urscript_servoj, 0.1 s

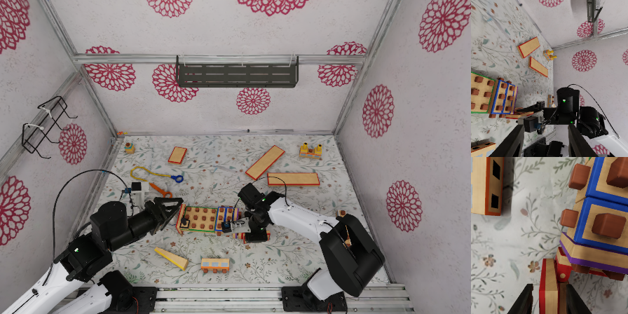R joints 39 87 52 -46 -14 -57, 190 -98 56, -2 28 -96, 99 12 1, 35. L joints -38 36 38 -21 8 -72, 200 114 268, 66 -69 -32, 0 -42 91, 45. Camera -130 -65 890, 63 1 -77, 0 -100 -1
servoj([0.6828, 1.5233, 0.9039, -0.8027, -0.2403, -0.9910]) # right
rq_move(158) # right
servoj([-0.6633, 0.6204, 0.6602, -0.3703, 0.1366, -1.2485]) # left
rq_move(129) # left

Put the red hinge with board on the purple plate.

servoj([0.6469, 1.4741, 0.9742, -0.9300, -0.2461, -1.0198]) # right
rq_move(156) # right
rq_move(128) # left
